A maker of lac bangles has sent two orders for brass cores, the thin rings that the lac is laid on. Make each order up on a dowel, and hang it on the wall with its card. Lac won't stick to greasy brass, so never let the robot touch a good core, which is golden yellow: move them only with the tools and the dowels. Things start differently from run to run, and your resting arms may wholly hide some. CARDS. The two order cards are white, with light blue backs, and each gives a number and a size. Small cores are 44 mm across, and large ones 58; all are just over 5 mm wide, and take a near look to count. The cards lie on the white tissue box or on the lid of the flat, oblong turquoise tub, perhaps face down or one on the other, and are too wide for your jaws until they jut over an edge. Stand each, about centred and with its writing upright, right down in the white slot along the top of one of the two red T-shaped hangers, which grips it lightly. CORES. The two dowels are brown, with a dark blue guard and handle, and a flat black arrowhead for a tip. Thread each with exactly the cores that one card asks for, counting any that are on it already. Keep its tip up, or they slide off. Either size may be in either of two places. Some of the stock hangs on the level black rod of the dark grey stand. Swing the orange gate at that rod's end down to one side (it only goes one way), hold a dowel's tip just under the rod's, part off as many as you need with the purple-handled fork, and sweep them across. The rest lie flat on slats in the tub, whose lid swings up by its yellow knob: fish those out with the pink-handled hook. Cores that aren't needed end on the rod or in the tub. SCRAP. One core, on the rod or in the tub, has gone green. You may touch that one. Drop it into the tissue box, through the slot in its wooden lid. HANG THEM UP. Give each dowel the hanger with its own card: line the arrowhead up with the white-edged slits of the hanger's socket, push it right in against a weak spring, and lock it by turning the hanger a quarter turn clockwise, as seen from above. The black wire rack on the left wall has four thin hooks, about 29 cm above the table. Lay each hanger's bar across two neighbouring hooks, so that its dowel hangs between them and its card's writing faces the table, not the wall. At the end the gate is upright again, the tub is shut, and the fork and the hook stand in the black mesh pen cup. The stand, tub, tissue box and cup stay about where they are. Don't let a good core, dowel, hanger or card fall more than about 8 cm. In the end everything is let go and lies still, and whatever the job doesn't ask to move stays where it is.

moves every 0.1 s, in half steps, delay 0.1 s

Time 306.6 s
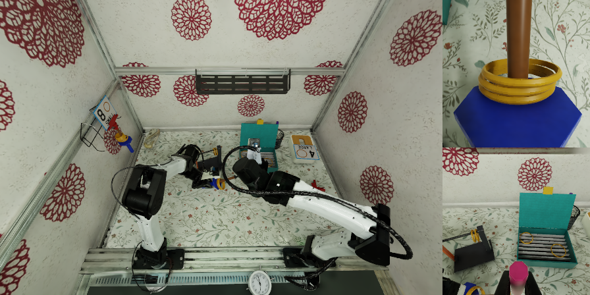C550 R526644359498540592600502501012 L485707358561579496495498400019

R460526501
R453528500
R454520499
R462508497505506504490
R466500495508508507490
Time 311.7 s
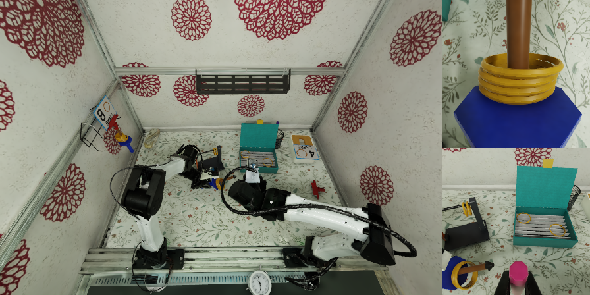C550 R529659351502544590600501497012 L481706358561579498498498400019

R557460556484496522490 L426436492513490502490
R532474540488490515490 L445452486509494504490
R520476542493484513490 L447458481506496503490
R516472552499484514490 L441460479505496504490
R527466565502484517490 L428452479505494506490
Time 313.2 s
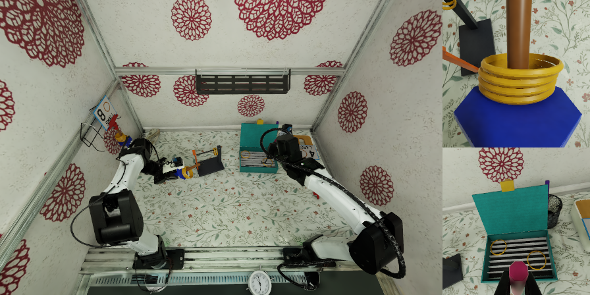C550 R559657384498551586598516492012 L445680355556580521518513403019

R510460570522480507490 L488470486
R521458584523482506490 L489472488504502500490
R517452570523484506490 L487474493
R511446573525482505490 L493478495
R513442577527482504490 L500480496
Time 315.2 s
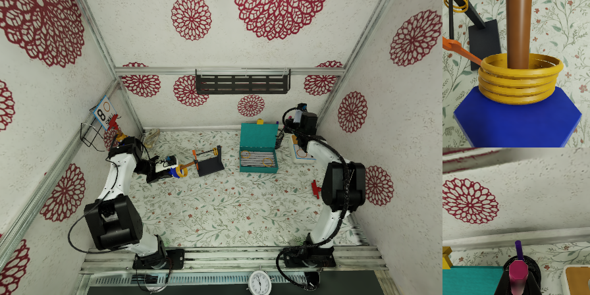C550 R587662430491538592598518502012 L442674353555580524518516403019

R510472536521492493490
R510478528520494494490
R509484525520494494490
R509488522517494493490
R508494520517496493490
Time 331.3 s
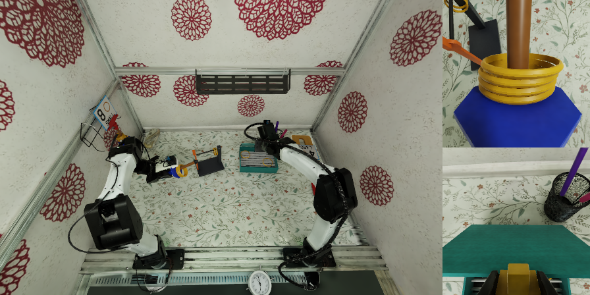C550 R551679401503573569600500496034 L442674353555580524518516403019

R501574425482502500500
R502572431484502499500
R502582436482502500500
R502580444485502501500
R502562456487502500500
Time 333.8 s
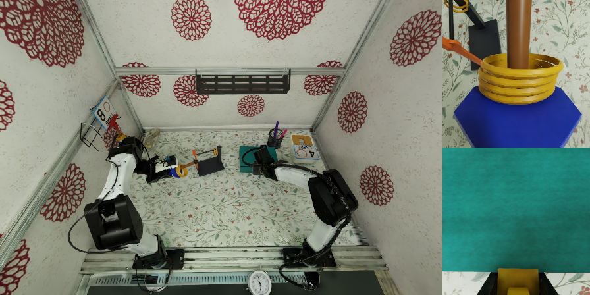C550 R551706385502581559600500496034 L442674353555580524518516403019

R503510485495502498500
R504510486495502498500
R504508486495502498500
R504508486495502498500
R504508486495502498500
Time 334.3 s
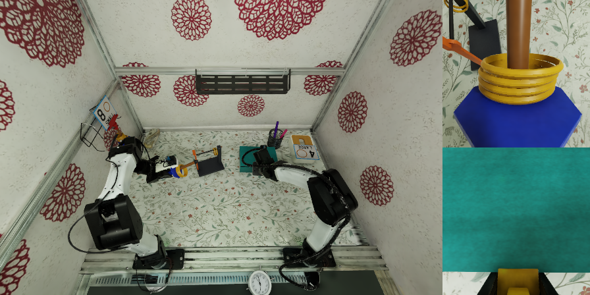C550 R551707385502581559600501495034 L442674353555580524518516403019

R503506489
R504506491
R504504491
R503504492
R504504491
R503504494
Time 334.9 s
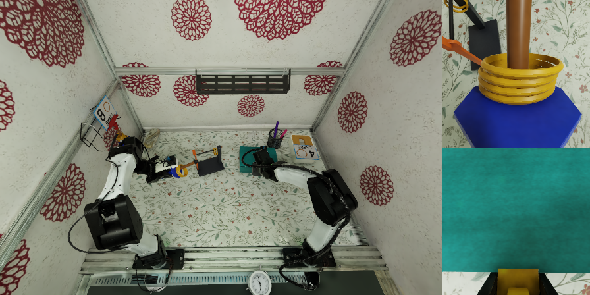C550 R550707385503581559600501494034 L442674353555580524518516403019

R504504495
R504504495
R504504495
R503504494
R504504495
R504502495
R504502495
R504502498
R504502498
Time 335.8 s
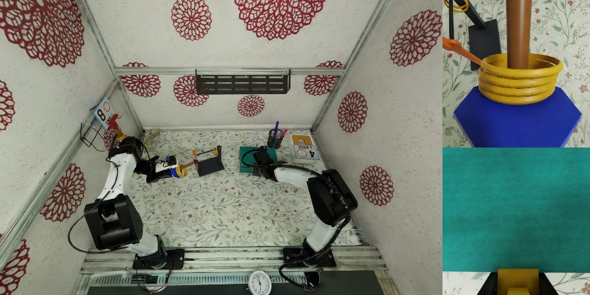C550 R550707384503581558600501494034 L442674353555580524518516403019

R504500498
R504500498
R504500498
R504500498
R504500498
R504500498
R504500498
R504500498499498498521
R504500498499498498521
R498488513507498501514
R481462546523498508500
R479456554525498509500
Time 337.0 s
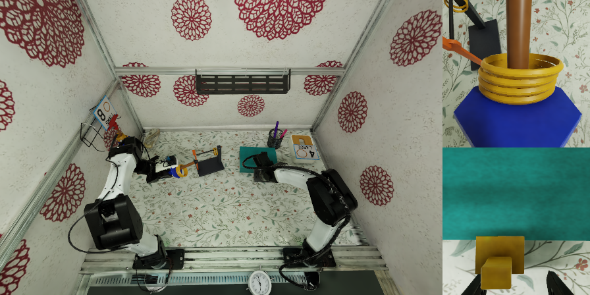C550 R554713377506588547600496495054 L442674353555580524518516403019

R477458555526498511500
R479450545525498509500
R482448530522498507500
R488432502516498505500
R490414485514498504500
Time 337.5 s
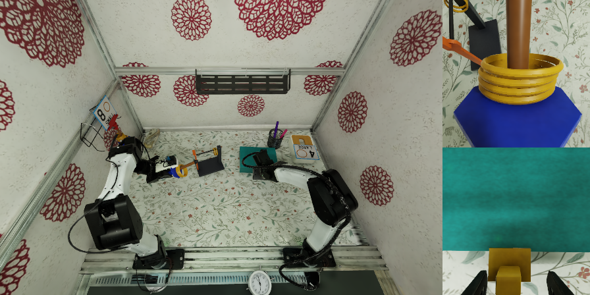C550 R552710379504586551600498495055 L442674353555580524518516403019

R492416477513500502500
R496430480510500502500
R511462487506510499500
R522484495505518497500
R544494497510532497500
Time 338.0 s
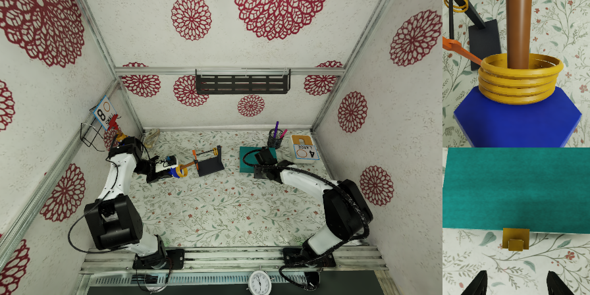C550 R552699374503585553600499496055 L442674353555580524518516403019

R560498498513544495500
R576502494513554495500
R583506490514558493500
R590508491514562493500
R596508490516564492500
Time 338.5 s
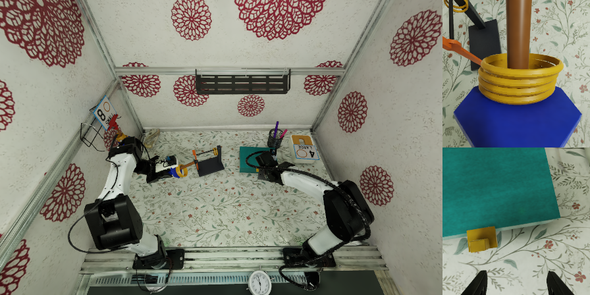C550 R560700372518583553596496474055 L442674353555580524518516403019

R598508489516564492500
R596510485515564490500
R595514484513564491500
R595518484512564489500
R598524480510562488500
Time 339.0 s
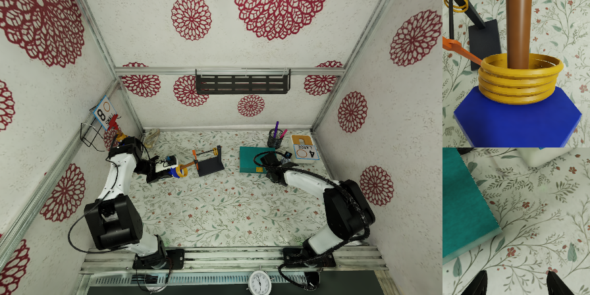C550 R577701370541578547579496438055 L442674353555580524518516403019

R597524478509562486500
R594520477510562485500
R593520478510562485500
R592516481510560485500
R589510485513560486500
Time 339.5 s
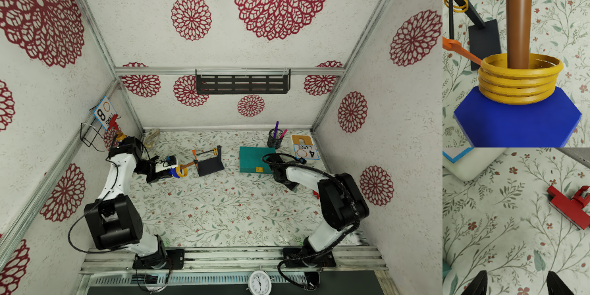C550 R592706366557576531554493416055 L442674353555580524518516403019

R589508485513560486500
R588508483512560485500
R585510480511558483496
R577510480509552484500
R562506481508542485500
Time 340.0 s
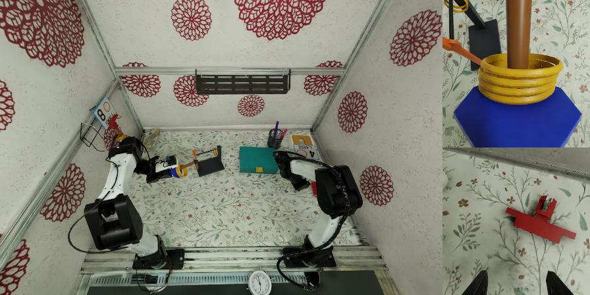C550 R608709363569572510518497402051 L442674353555580524518516403019

R554504483506534486500
R547502486504530486500
R544504486502526487500
R540504486501522488500
R535504486501518488500
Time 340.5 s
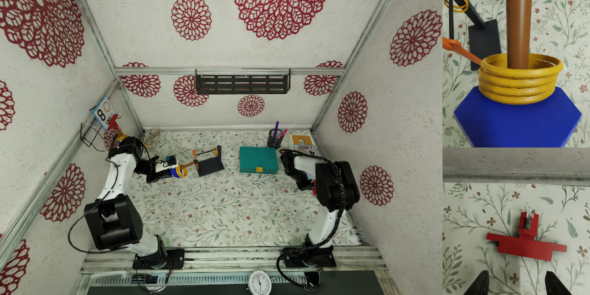C550 R615710362571570501501500400051 L442674353555580524518516403019

R530502489499516489500
R530502489498516488500
R530502489498516488500
R529504487498514488500
R525502487497510490500
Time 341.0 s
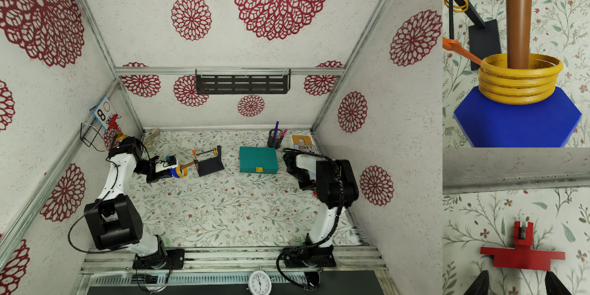C550 R618711361572569495492501400051 L442674353555580524518516403019

R519500490497506490500
R516500492497504490500
R514500493497502490500
R514500493495502491500
R514500493495502491500
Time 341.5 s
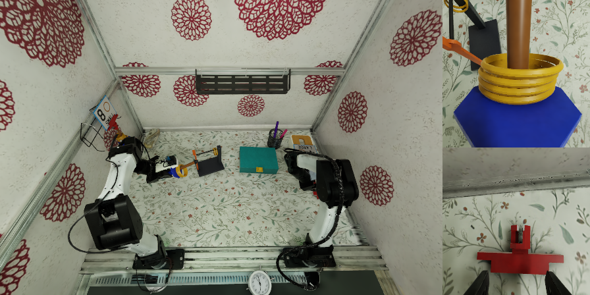C550 R619711361572569494490502401051 L442674353555580524518516403019

R512500493495502491500
R509500495497502495500
R505500497
hold
hold
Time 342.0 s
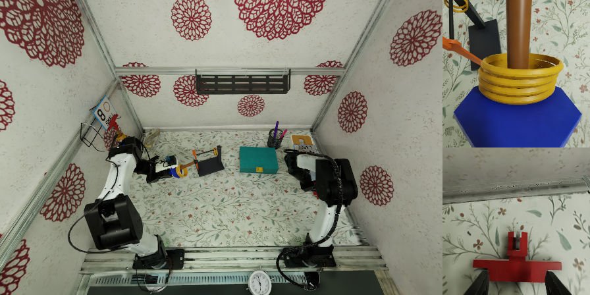C550 R621711360575566492489500401051 L442674353555580524518516403019

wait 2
R506506499
R513512500500502500500
R526524498
R532532497500502500500
R532534497
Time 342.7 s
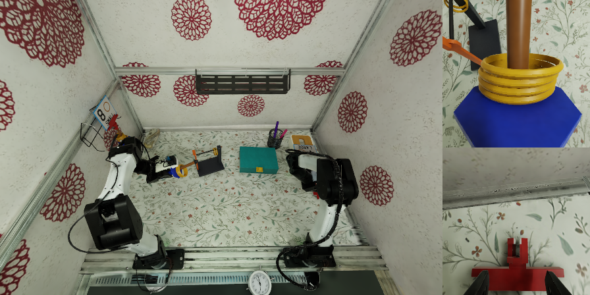C550 R624712359575566490486501401051 L442674353555580524518516403019

R528532497
R521528500
R516524501
R514522501
R513522500
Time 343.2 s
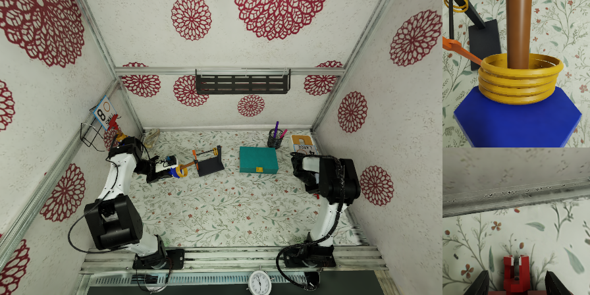C550 R629716359574566490485502401051 L442674353555580524518516403019

R513522500
R508518498
R506514499
R506514499
R505514497
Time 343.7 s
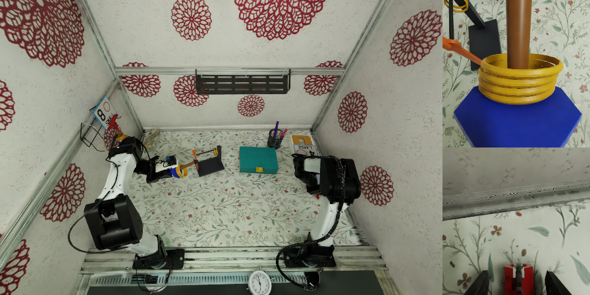C550 R631718359575566490485502401051 L442674353555580524518516403019

R503514496
R500512496
R498512496
R498512496
R498512496
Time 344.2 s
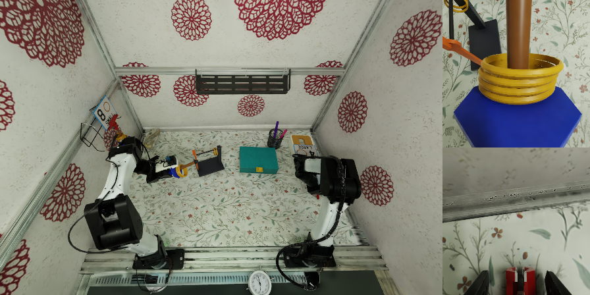C550 R632718359575565490486502401051 L442674353555580524518516403019

R496510497
R495510496
R494510497
R494510497
R494510497
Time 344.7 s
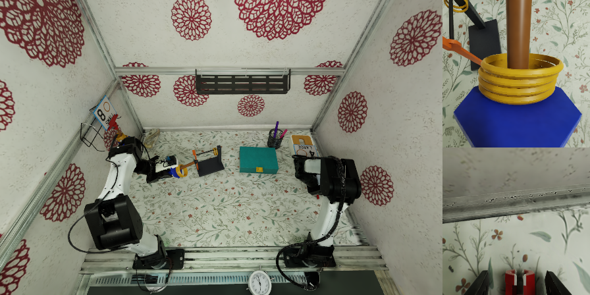C550 R633718359576564491487501401051 L442674353555580524518516403019

R494510497
R494508497
R493512495
R491514491
R492512493
R492512493
R492512493497502506500
R492512493497502506500
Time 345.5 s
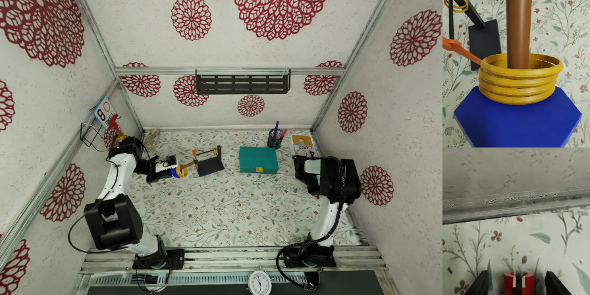C550 R633718358577563491487502401051 L442674353555580524518516403019

R492512493497502506500
R492512493497502506500
R492512493497502506500
R492512493497502506500
R492512493497502506500
R492512493497502506500
R492512493497502506500
R492512493497502506500
R492512493497502506500
R492512493497502506460 L519506501502506499490
R492512493497502506460 L537510501504512500490
R493512495499502507477 L563518499509520500490
R493512495499502507486 L581520500511526499490
R491512496499502507486 L590518503515528499490
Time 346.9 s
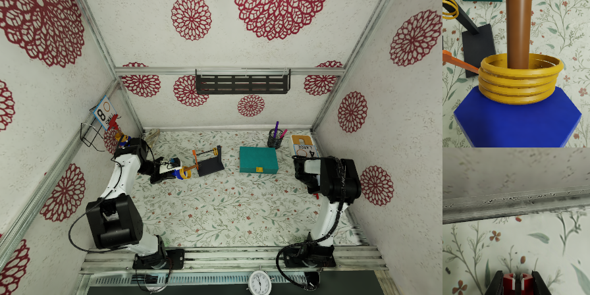C550 R633718358577563491487501401025 L447677353557580520511516402019

R491512496499502507486 L563504508517518498490
R491512496499502507490 L562502510519518497490
R491512496499502507490 L568502509519520497490
R491512496499502507490 L584506510520524496490
R491512496499502507490 L571504506516520496490
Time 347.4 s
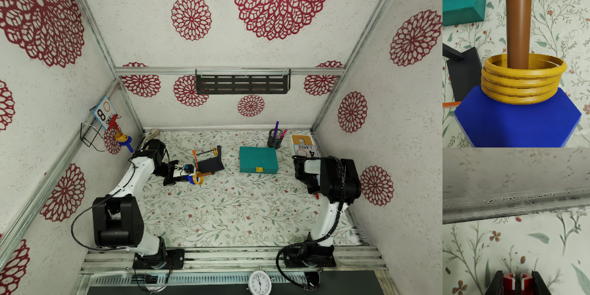C550 R633718358577563491487501401025 L461682352559579514494522403019

R491512496499502507490 L568506509515520494490
R491512496499502507490 L574508511515520494490
R491512496499502507490 L587516511515524494490
R491512496499502507490 L573516506512520496490
R491496496499502507490 L571518510513520495490
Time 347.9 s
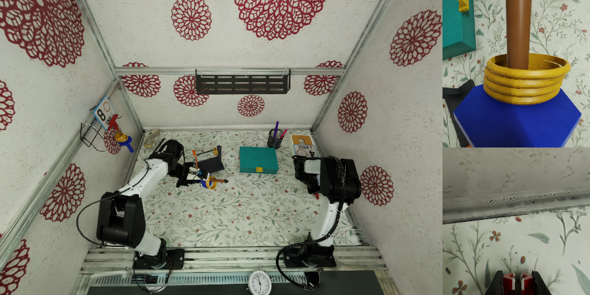C550 R633718358577563491487501401025 L476685352562578509477529407019

R493480495499502507490 L573516514513520495490
R493464495499502507490 L586520513516524496490
R491462496499502507490 L571516510513520495490
R485448497500496504490 L571510515516520496490
R482432500503490501490 L576508519518522495490
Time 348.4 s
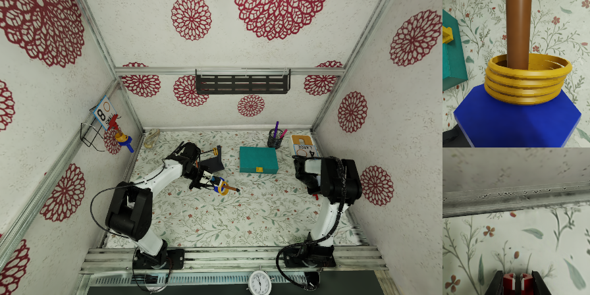C550 R631719356573567488487496401025 L491690350564577502462534414019

R482416500504484500490 L590512520520526496490
R486422503505486497490 L576504519520522496490
R478432498502478499490 L575500522522522495490
R471444493497472499490 L578500524524522494490
R464448487496466500490 L585504528524524494490
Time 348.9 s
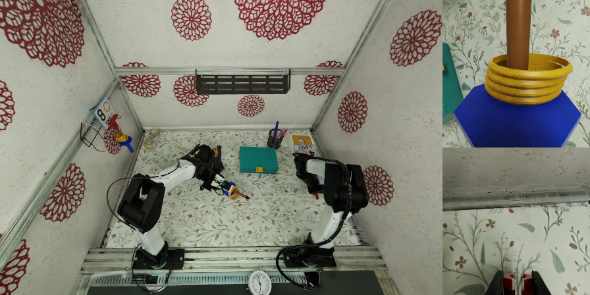C550 R627712354571570493494496400025 L503694350565576495451537421019

R455442492497460504490 L572504521522520495490
R449438493498454505490 L553500519519516497490
R443438490497450508490 L532492522516508496490
R440440489497448508490 L522488525514504497490
R438442485496448509490 L513490520512502498490
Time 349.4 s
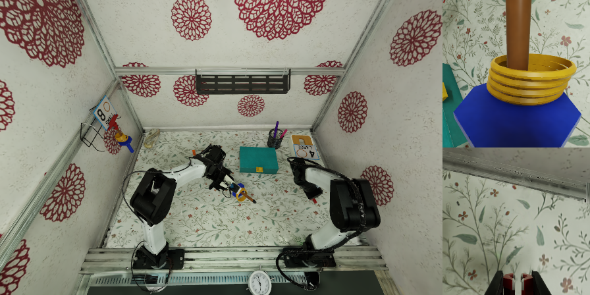C550 R614706349564577509525492403025 L512697351565575492443542429019

R438446481493448508490 L513490520511500499490
R439448478493448508490 L512490519510500497490
R438448476493448508490 L512490519510500497490
R439450474493448508490 L508492516508500498490
R437450475494446510490 L507496512506500499490
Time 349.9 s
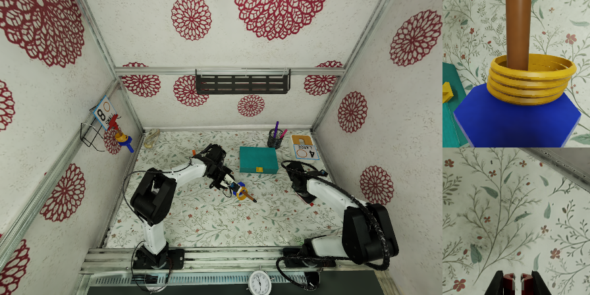C550 R602701345551583522553490416025 L513696352566575494443544431019

R438452472492448511490 L505498506
R437452470492448511490
R437452470492448511490
R436448473495448512490
R433444476498448513490
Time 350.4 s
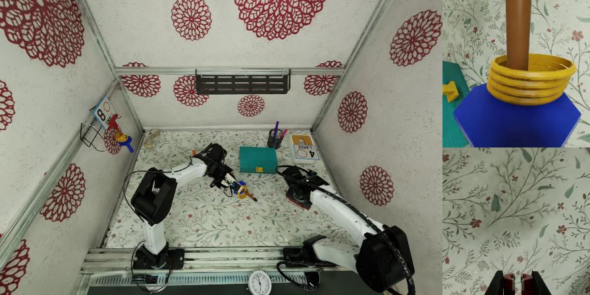C550 R588697338534590529579490439025 L514696353566575496443546432019

R431440480500448513490
R431438480501448515490
R432438479499448516490
R432438479499450516490
R430440478500448518490
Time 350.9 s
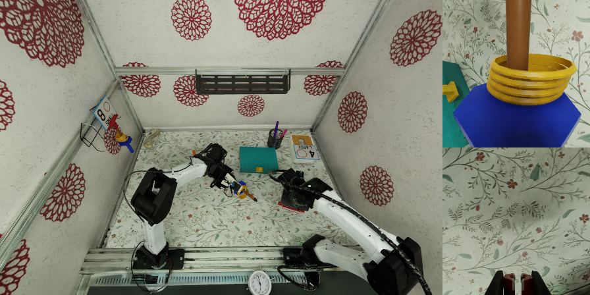C550 R575692332515594529595494469025 L514696353566575496443546432019

R429440476500448518490
R429440476501448520490
R429438476501448520490
R426438476502448521490
R428440475502448521490
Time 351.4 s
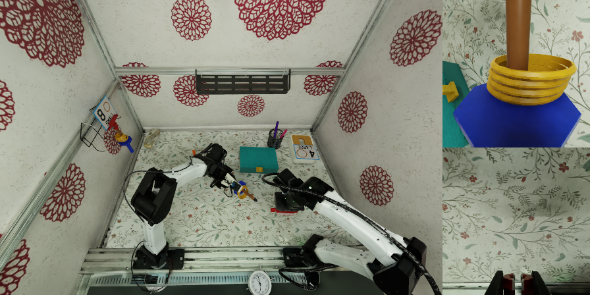C550 R561686326496597523600504501025 L514696353566575496443546432019

R426442476500448521490
R426442476500448521490
R430444478500450521490
R446450483503462519490
R454456490505468518490
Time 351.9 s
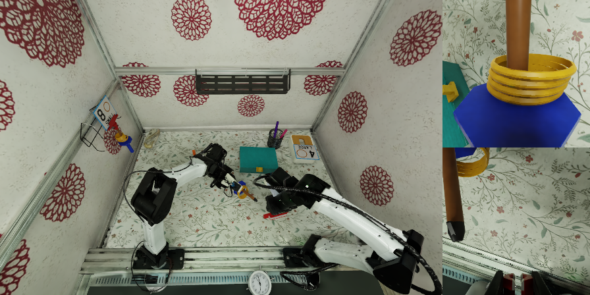C550 R548681320481597512594514530025 L514696353566575496443546432019

R457458496507472517490
R457460500508474516490
R466460504509480513490
R471464513513486511490
R474468520513492511490
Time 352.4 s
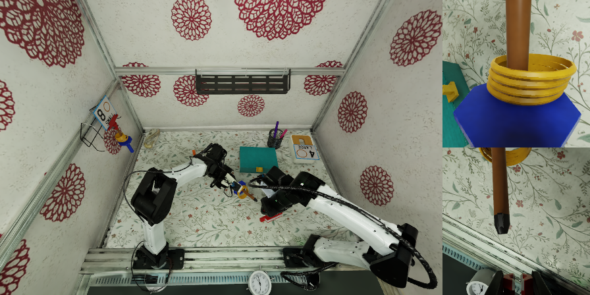C550 R542680317476597505589520542025 L514696353566575496443546432019

R474470523515494510490
R474470527515494512490
R474468527516496514490
R474466527516496514490
R476466526516496514490
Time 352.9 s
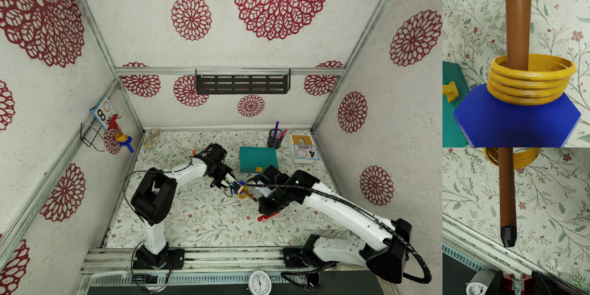C550 R540682318476597503588520544025 L514696353566575496443546432019

R479466525515496512490
R481464524517496511490
R484462522517498511490
R483462520517498511490
R483462520517498511490
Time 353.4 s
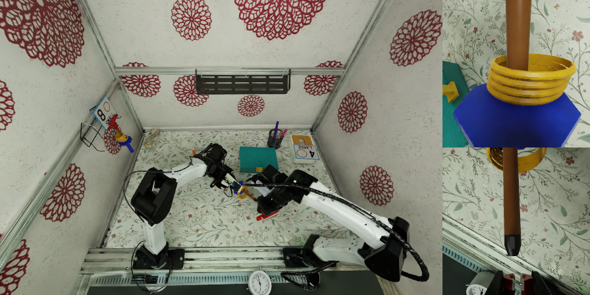C550 R539682319476597503587521545025 L514696353566575496443546432019

R486462521517498511490
R490466519515500510490
R495476512510500506490
R498486505506500503490
R501494502
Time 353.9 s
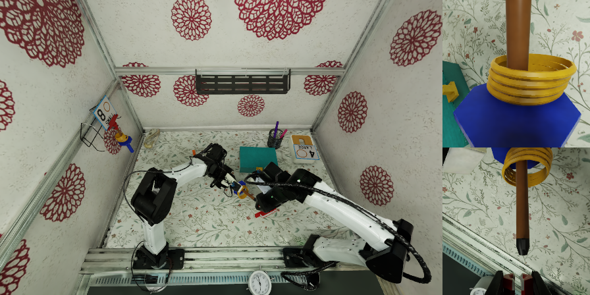C550 R537678321470595508586523547025 L514696353566575496443546432019

hold
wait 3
R501504502
R500504504
R497506508
R496510514
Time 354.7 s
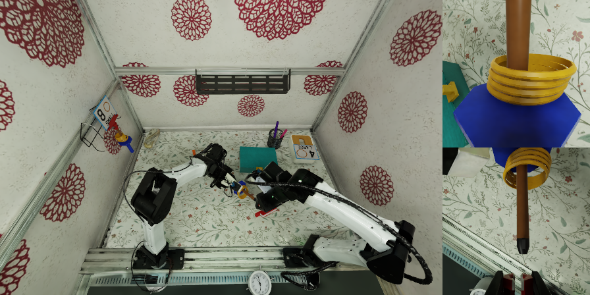C550 R537677321470595509585522547025 L514696353566575496443546432019

R497512515
R496514518
R496514514
R497512508
R497510504
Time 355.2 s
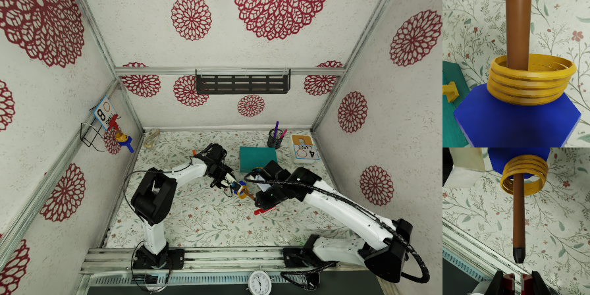C550 R536678323470595510585522547025 L514696353566575496443546432019

R499508503
R499508503
R499508503
R499508503
R498506501
hold
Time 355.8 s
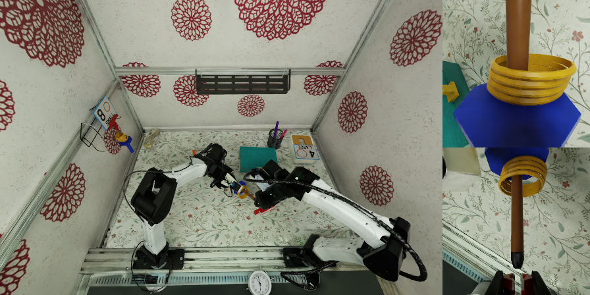C550 R536679324471595509586522547025 L514696353566575496443546432019

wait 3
R500502500
R497504504
R496506505
R495506507
R493504508
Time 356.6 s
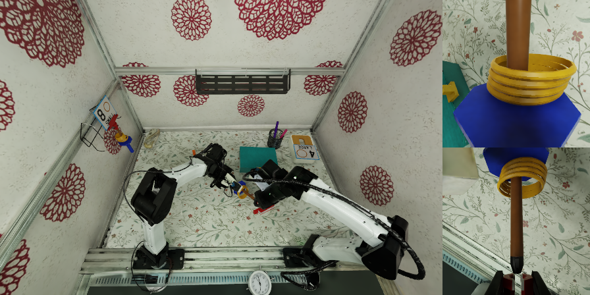C550 R536679325471595509586522547025 L514696353566575496443546432019

R493504508
R491504509
R489504513
R488506515
R490504515
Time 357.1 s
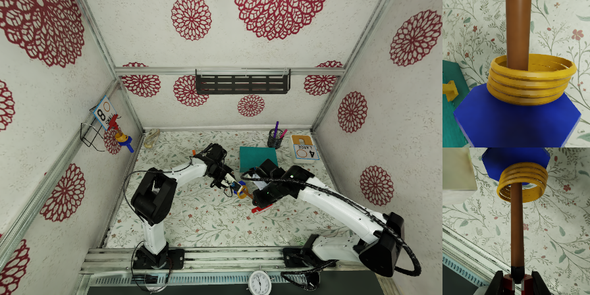C550 R535681326471595509586522546025 L514696354565576496443546432019

R488502515 L503498496
R486502516 L503496496
R484504517 L503494496
R488504515 L504494498
R490502512 L504496498
